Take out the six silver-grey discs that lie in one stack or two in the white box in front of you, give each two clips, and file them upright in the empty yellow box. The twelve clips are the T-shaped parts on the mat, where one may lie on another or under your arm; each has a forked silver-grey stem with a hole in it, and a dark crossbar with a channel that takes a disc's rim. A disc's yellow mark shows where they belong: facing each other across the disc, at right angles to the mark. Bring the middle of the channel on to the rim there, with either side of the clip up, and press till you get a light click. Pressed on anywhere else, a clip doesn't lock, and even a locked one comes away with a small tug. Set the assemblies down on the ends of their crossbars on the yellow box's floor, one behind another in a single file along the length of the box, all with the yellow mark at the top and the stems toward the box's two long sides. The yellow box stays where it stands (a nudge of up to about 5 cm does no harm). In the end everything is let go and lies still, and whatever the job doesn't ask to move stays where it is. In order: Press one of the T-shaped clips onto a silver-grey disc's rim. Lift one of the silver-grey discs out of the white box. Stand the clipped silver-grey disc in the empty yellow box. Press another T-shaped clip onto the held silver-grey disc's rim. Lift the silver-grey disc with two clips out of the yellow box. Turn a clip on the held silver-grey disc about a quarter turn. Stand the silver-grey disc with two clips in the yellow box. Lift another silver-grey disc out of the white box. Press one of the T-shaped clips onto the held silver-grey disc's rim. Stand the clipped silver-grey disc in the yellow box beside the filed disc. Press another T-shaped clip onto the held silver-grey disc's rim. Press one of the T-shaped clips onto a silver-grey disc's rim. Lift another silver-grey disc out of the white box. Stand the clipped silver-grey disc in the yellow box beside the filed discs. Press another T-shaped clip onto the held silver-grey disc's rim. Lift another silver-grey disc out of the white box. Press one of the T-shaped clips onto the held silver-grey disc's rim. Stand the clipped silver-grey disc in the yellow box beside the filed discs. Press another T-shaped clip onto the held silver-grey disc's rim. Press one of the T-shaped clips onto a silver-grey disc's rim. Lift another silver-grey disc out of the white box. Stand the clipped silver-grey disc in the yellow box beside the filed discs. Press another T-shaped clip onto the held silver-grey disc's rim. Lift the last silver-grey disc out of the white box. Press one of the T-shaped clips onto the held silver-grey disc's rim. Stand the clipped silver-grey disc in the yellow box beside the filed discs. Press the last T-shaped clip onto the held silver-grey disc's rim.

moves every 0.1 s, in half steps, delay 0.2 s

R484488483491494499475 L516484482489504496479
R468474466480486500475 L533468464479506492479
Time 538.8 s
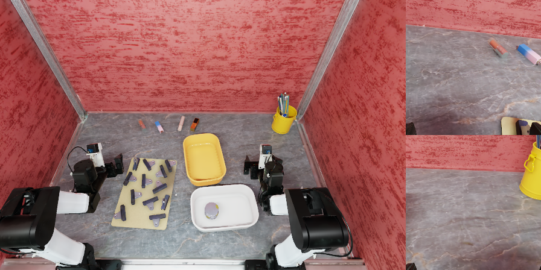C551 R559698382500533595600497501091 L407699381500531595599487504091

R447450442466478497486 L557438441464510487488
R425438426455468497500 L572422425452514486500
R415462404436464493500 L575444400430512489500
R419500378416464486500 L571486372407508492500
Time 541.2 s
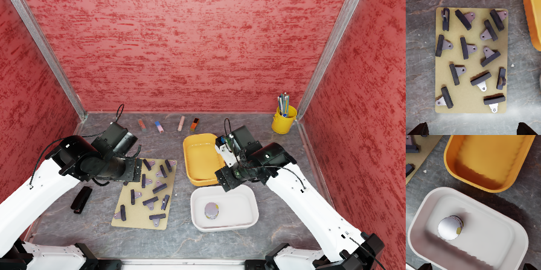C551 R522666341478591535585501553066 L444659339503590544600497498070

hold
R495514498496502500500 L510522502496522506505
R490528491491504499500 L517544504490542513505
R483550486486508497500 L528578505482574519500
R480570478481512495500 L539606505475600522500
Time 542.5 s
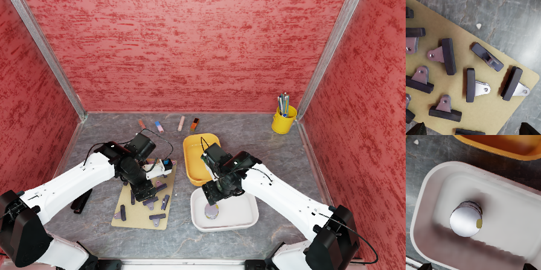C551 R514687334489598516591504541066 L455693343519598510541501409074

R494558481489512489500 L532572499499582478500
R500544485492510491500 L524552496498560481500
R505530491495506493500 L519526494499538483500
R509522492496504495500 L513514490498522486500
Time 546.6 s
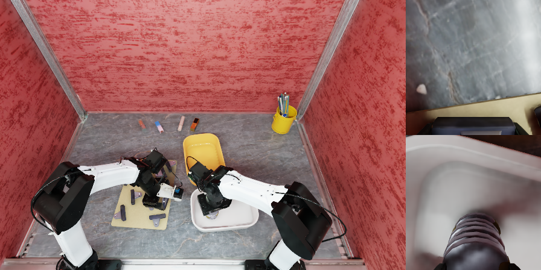C551 R510711332498600508594499533044 L465722344533594492481498402058

hold
R495474504503500501500 L503474507504500498490
R492450508503500503500 L505448511507498497490
R474430520494518518500 L505410511519488494490
R461416530485534530500 L501376508529478492490
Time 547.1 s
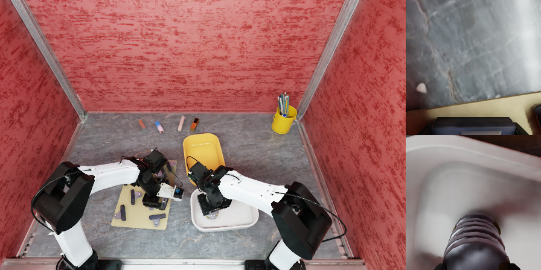C551 R510710332498600508594499533044 L465722344531595492481498402058

R442428542468556546500 L501354508545462483490
R427450542452570555500 L497358508554448475490
R401462538431576567500 L495376513556432463490
R381456532419578574500 L496384526556420452490
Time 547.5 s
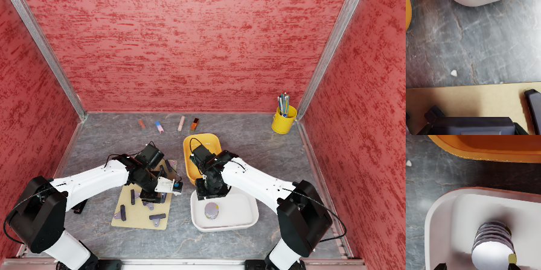C551 R504699340483598504598516514044 L465704345535593510490515402058

R367440540416576577500 L514372544556422432490
R363430550416572577500 L530356555559428414490
R374434556425558569500 L531390556548446423490
R389442561434548559500 L527426554535460439490
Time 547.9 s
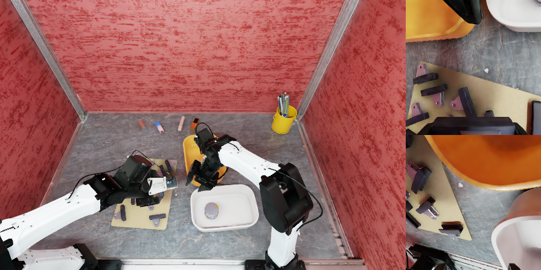C551 R490697348451585483583541463044 L464689344543578545525538411058

R416452547452532545500 L520460548522474460490
R439460535466520532500 L517478539515484474490
R462464518481510521500 L512478528513492479490
R474468511492504517500 L509476520513494484490
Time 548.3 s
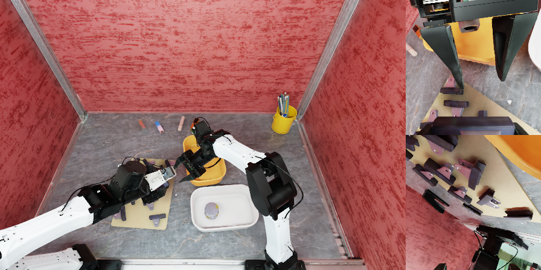C551 R476694357427564476559541430044 L467683349548561563549540423058

R483474507497500512500 L506472515511496485490
R487478506499498509500 L507472512512496486490
R491480504501498508500 L505474511510496487490
R491482504501498508500 L505474511510498487490
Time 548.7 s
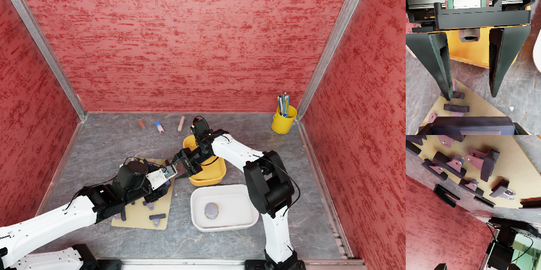C551 R474692359423559475554539425044 L468684350549560564551540424058

R494488502501498506500 L504476509509498490490
R494490502 L503478507508498492490
R496494502 L502482506506498493490
L501488502
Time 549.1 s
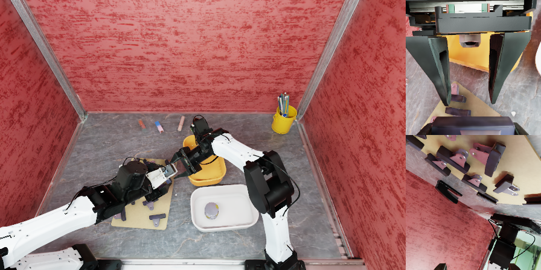C551 R473690359422557474553540425044 L469683351550557566553540425058

L498494501
hold
hold
hold
